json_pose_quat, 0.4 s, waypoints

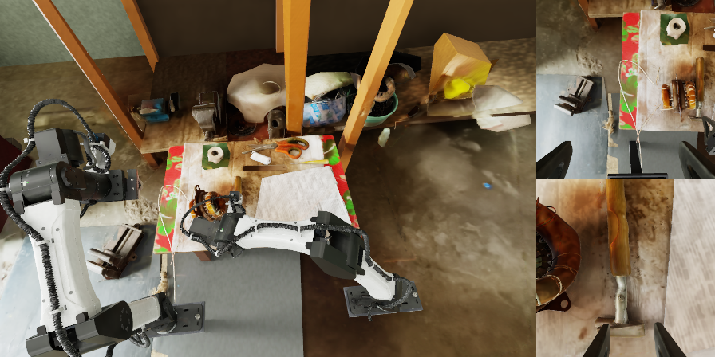R 242 91 58, 54 -6 -84, -10 -100 1, 37. L 275 350 302, 47 -1 -88, -2 -100 0, 94. Camera -85 8 904, 50 -2 -87, -9 -100 -3
{"right": {"position": [0.242, 0.091, 0.058], "rotation": [0.018, 0.958, -0.045, 0.282], "gripper": 0.037}, "left": {"position": [0.275, 0.350, 0.302], "rotation": [0.003, 0.971, -0.010, 0.240], "gripper": 0.094}}

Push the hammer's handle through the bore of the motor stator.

{"right": {"position": [0.249, 0.097, 0.042], "rotation": [0.015, 0.960, -0.045, 0.278], "gripper": 0.036}}
